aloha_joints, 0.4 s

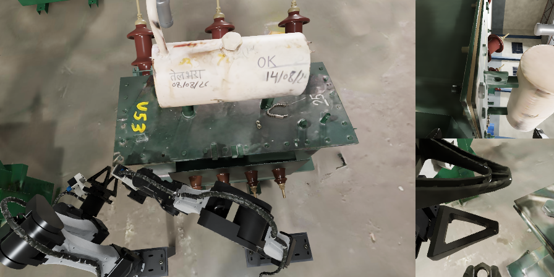R joints 60 120 62 29 -6 4, 257 248 11, 34 81 -48, 89 -44 -11, 14. L joints 45 115 10 85 71 -73, 288 296 19, 89 -44 -11, 11 -3 99, 70. Camera 58 -22 803, 38 -2 -92, -10 -100 -1
[0.789, 2.002, 0.177, 1.482, 1.234, -1.271, 0.75, 1.045, 2.092, 1.075, 0.509, -0.108, 0.065, 0.15]

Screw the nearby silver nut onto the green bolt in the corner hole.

[0.778, 2.017, 0.185, 1.487, 1.214, -1.274, 0.76, 1.048, 2.100, 1.090, 0.540, -0.109, 0.073, 0.10]
